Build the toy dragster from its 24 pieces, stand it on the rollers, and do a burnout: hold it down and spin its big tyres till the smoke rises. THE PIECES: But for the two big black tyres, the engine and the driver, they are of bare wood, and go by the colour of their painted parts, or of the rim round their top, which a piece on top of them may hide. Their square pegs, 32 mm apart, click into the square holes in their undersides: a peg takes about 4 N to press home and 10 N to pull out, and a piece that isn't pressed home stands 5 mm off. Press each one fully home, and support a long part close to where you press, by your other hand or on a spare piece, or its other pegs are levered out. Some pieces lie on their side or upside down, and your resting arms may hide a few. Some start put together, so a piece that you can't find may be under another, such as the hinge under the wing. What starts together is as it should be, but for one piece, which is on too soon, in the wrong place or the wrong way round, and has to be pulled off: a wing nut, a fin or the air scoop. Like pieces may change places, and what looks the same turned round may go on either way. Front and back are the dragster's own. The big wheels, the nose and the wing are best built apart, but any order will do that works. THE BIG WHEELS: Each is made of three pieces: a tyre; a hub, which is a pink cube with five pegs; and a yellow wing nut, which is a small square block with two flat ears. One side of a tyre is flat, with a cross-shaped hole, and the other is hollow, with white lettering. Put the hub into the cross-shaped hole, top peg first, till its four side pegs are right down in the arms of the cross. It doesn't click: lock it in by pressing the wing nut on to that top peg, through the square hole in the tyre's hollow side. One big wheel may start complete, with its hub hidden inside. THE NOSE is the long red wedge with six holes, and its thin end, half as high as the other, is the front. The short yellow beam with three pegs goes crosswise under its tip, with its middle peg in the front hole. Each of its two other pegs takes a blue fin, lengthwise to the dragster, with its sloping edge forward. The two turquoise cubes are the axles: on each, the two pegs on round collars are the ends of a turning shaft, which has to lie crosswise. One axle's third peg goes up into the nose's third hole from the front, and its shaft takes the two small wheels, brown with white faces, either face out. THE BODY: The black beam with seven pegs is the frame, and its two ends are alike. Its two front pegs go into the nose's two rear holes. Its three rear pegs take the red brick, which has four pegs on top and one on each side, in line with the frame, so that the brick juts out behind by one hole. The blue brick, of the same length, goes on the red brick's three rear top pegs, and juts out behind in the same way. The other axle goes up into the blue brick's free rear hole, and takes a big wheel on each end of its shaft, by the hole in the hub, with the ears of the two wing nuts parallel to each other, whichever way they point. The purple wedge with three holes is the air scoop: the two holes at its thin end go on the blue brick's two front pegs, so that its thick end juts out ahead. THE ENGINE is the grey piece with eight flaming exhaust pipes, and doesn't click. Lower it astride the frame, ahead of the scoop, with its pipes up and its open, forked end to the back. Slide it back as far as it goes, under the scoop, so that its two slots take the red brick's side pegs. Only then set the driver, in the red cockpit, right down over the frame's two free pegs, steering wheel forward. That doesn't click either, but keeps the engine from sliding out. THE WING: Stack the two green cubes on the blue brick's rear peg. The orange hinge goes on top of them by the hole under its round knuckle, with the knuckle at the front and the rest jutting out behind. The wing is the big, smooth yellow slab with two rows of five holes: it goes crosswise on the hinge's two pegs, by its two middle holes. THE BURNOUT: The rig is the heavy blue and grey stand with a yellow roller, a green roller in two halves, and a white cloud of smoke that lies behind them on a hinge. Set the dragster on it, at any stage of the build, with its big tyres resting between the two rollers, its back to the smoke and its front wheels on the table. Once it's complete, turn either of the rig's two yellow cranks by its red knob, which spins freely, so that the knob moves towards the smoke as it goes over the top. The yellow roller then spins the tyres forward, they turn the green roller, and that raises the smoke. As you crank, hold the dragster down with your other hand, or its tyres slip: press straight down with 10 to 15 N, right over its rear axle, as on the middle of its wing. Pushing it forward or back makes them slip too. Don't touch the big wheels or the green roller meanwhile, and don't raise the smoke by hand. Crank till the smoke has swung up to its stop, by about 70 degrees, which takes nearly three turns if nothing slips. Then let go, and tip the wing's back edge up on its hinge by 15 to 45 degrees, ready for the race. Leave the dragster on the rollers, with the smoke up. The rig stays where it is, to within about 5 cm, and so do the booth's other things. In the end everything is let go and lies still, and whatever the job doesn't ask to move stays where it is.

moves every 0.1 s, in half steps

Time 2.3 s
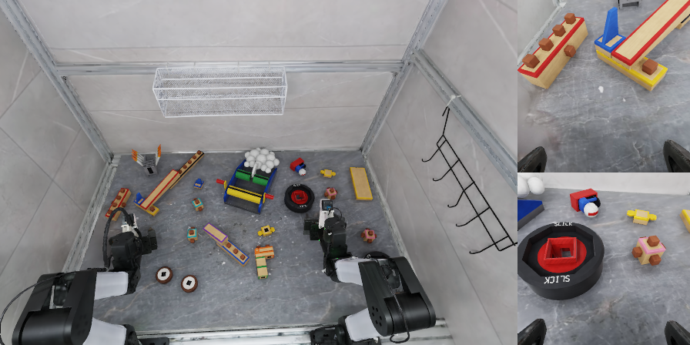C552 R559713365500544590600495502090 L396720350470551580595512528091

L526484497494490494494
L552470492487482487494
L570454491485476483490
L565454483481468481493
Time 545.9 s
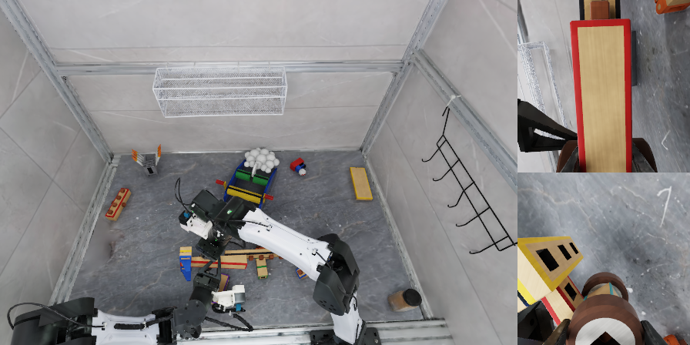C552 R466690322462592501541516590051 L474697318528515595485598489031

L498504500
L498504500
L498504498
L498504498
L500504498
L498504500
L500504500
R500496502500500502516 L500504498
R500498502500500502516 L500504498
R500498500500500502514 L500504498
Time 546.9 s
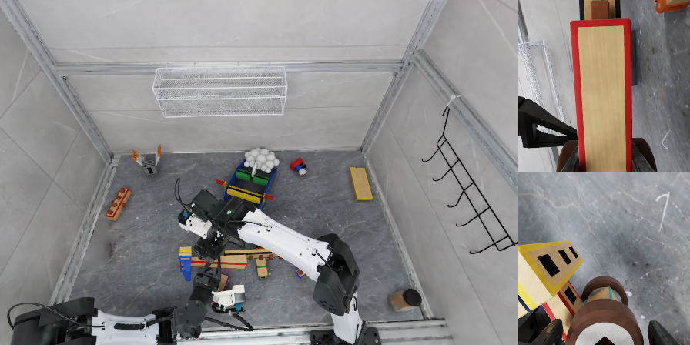C552 R465690323460592502541515590065 L473697318528515595485598489031

R506498496 L498504500
R510498494 L498504500
R510498494 L500504498
R510498494 L500504498
R512498495 L500504498
R529478487494500494500 L498504500
R545458482490500490500 L498504500
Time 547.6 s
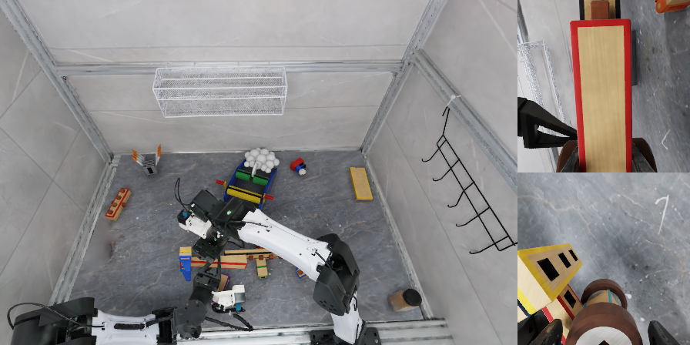C552 R465689323460592502541515590065 L473697318528515595485598489031

R557432483490500492500 L500504498
R559410487494500494500 L500504498
R566428493496508494500 L500504498
R576458497496516490500 L498504500
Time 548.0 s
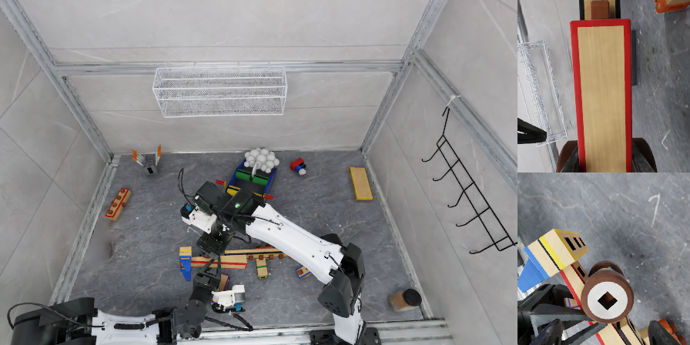C552 R470678322460592503542515589065 L473697318528515595485598489031

R584488502495522486500 L498504500
R584506508495528482500 L498504500
R593514514497534486500 L500504498
R601514521500538490500 L500504498
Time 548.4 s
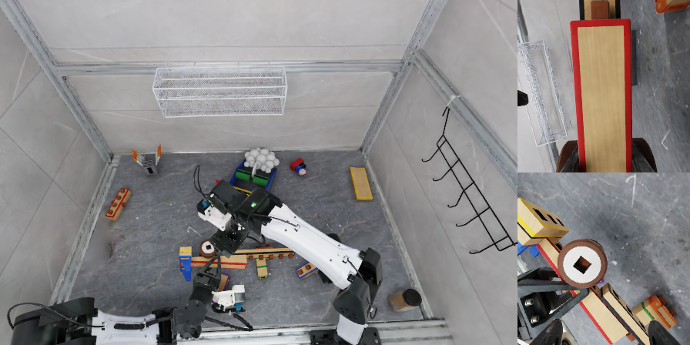C552 R481678323465593508554513583065 L473697318528515595485598489031

R595506522502536494500 L500504498
R589498524504536498500 L498508500492502500490
R585502520502536498500 L496512502484502495490
R595514516498536494500 L498514502476504493490
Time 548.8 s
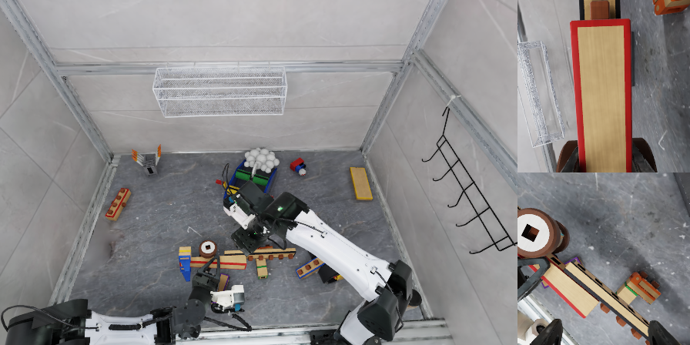C552 R495678326467593517568511573065 L473697318529517594487598486031

R597514516498536492496 L494518504470502493490
R599514514498536492500 L494522504466500496490
R600514512498536492500 L488528503462500500490
R600514510498536492500 L486532501460500502490
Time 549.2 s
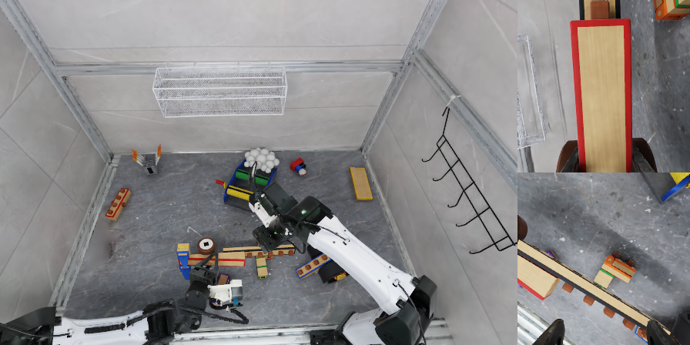C552 R510680329472593523580509559062 L472696319530527592495596473031

R600514510498536492500 L484532499458500502490
R600516510498536492500 L484532497458500500490
R600518509496534492500 L484530495458500500490
R600518507496534492500 L484528495458500500490
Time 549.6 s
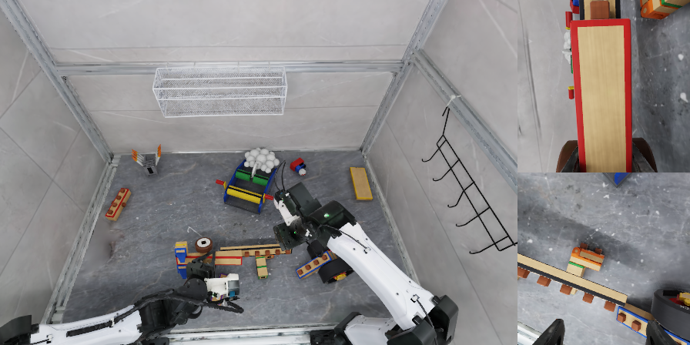C552 R525681331479593530590507544062 L470698320529543586498590456031

R598516506494534492500 L486524493460500498490
R598516504496532490500 L486520493460502496490
R598518504494528490500 L486518491460502496490
R598520500495526488500 L488514491460502496490
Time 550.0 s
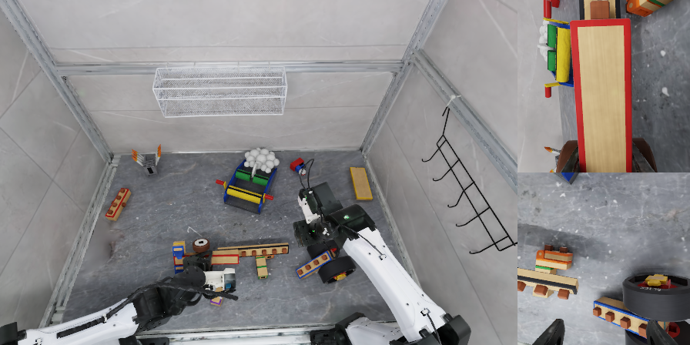C552 R540683333486593534596505526062 L467700321530556577502580441031

R598520502495524488500 L490516492458502496490
R598520500495522488500 L490522490458502496490
R594518500495522488500 L490526490456502498490
R594518500494524490500 L491530486452504498490
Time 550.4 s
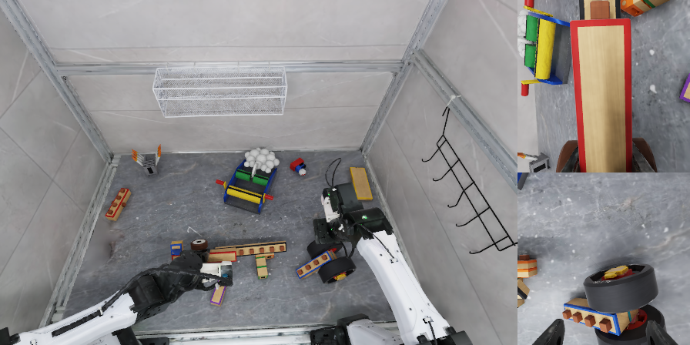C552 R555684335495593536599501510062 L466701322531568567507568427031

R592518500494524492500 L491524486446504494490
R566514497494516494500 L495516484458504494490
R554514496492512494500 L495514480456506494490
R550516496492512494500 L495518476450508492490
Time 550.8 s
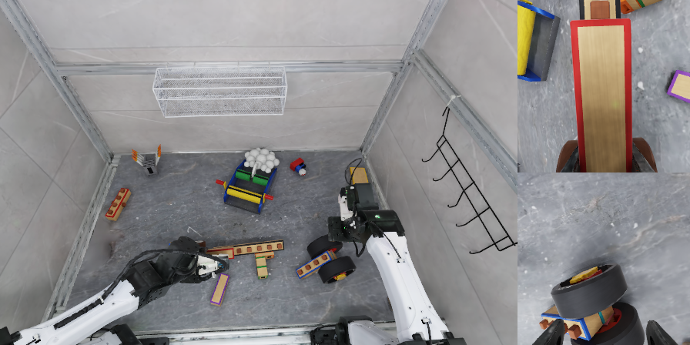C552 R566685336501593537600499498062 L464702323533578553511553416031

R552520494490512496500 L491518480444510491490
R552522494488514495500 L489516479444512491490
R540522496488510495500 L493514470442516489490
R532522495488506495500 L496512464439518487490
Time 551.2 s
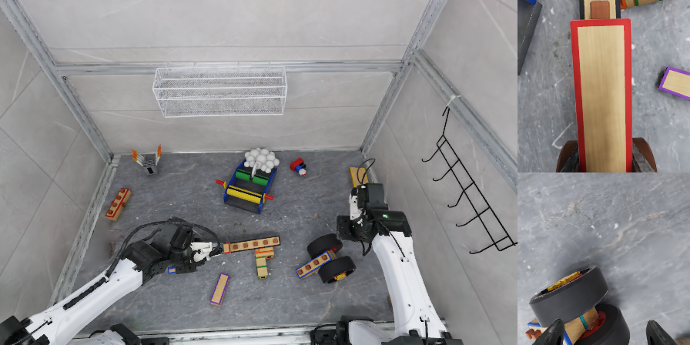C552 R573686337506593537600498490062 L461702325537586535516532406031

R526522493488504497500 L496510466439514487490
R524520491488504497500 L498510466441514485490
R508512492490500504500 L497510470451512488490
R492504494492496508500 L497510474458512492490
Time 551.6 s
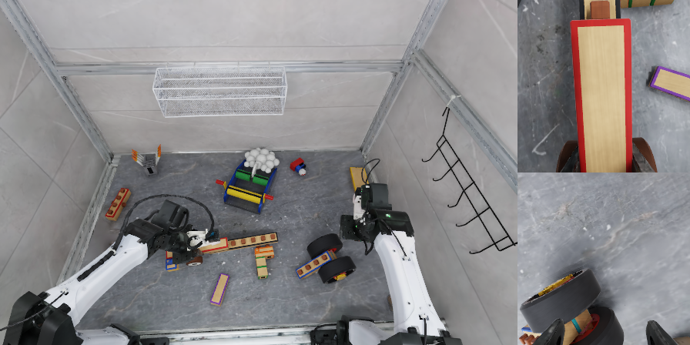C552 R575687337507593537599497488062 L459703328542589518518511402031

R490504494492496508500 L499514476466512494490
R492504492492496506500 L499518478470510495490
R496504492492498504500 L499526472476510495490
R496504492492498504500 L501528468480510495490
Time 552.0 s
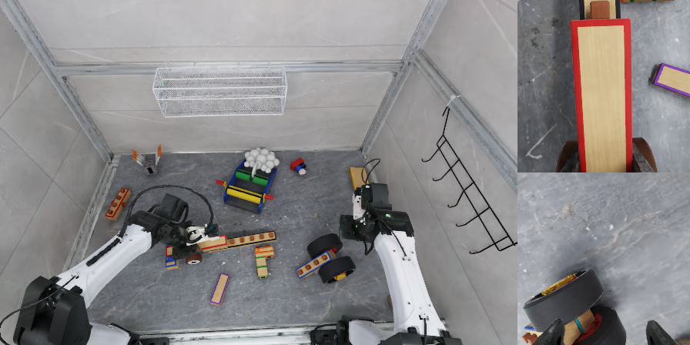C552 R574687337505593537599499488062 L458705330542590512518505402031

R498504492492498504500 L506526466482510495490
R498504492492498504500 L506524466482510495490
R498504492492498504500 L504530464482510495490
R498504492492498504500 L504532462482510495490
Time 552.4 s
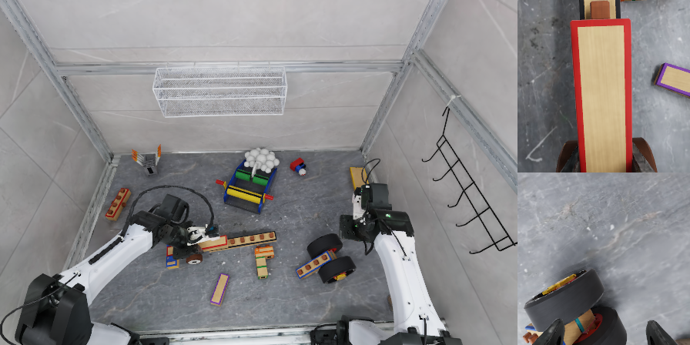C552 R574687337505593537599499489062 L458707330542590513517506402031

R498504492492498504500 L504532462482508495490
R500504492492498502500 L504530464482508495490
R500504492492498502500 L504530464482508495490
R500504492492498502500 L504526464482508495490
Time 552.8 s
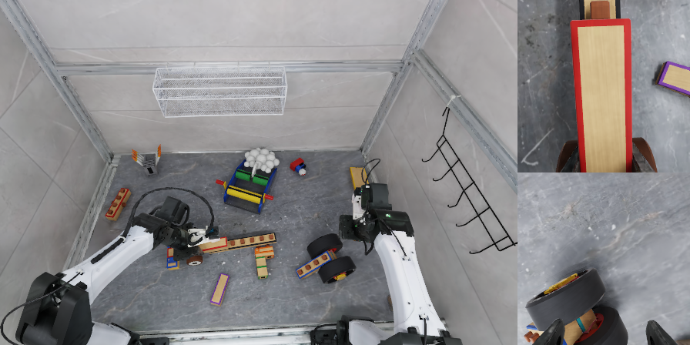C552 R574687337504593537599500489062 L458709330542590513517506402031

R500504492492498502500 L504522464482508495490
R500504492492500502500 L504518464482508495490
R500504492492500502500 L504518464482508495490
R502502494494500502500 L504518462480508497490
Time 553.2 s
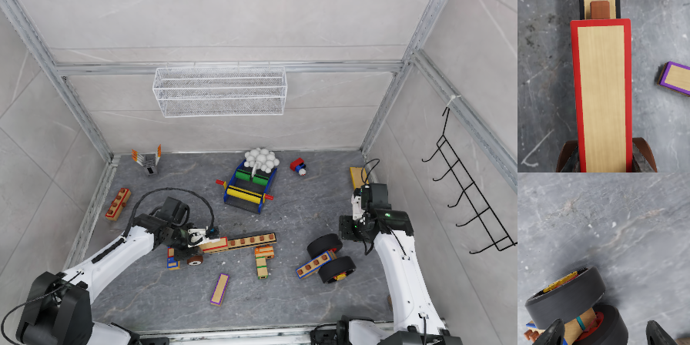C552 R574687337504593536599500489062 L458709331542590513517506402031

R502498496 L504518462480508497490
R502498496 L502518462480508497490
L502516462482508495490
L504516462482508495490
L504516462482508495490
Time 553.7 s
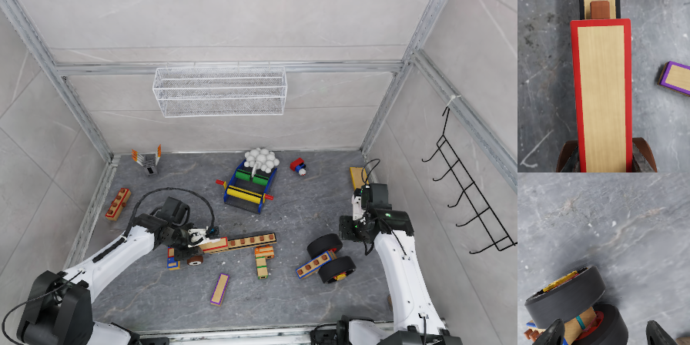C552 R574687336504594535599500489062 L458710331542590513517506402031

L502516460482508495490
L502516460480508497490
L502516460480508497490
L502514460482508495490
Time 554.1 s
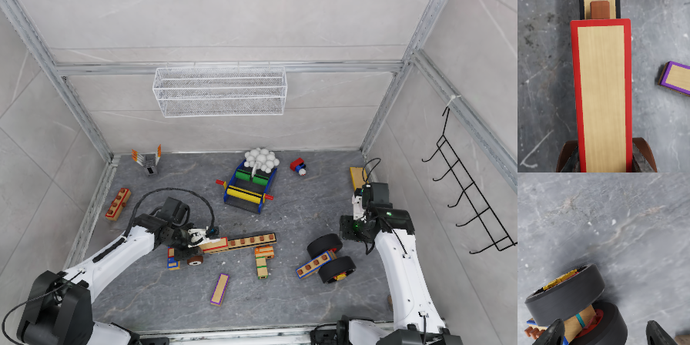C552 R574687336503594534599500489062 L458710331542590513517506402031

L500500500500500500490
hold
hold
L499504486494502500490
